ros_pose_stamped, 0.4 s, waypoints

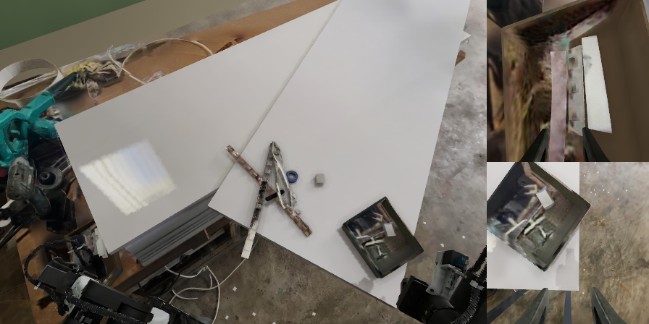R 307 -258 325, 53 -2 -85, -5 -100 -1, 42. L 37 570 44, 31 54 -78, 73 -66 -17, 33. Camera 97 52 970, 46 21 -86, 42 -91 0
right_pose: {position: {x: 0.3074, y: -0.2580, z: 0.3255}, orientation: {x: 0.961, y: -0.026, z: 0.276, w: 0.002}}
right_gripper: {position: 0.0420}
left_pose: {position: {x: 0.0372, y: 0.5705, z: 0.0438}, orientation: {x: -0.874, y: -0.356, z: -0.260, w: 0.206}}
left_gripper: {position: 0.0332}

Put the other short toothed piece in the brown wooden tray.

right_pose: {position: {x: 0.3074, y: -0.2579, z: 0.3256}, orientation: {x: 0.961, y: -0.026, z: 0.276, w: 0.002}}
right_gripper: {position: 0.0418}
left_pose: {position: {x: 0.0391, y: 0.5674, z: 0.0861}, orientation: {x: -0.873, y: -0.352, z: -0.267, w: 0.207}}
left_gripper: {position: 0.0327}
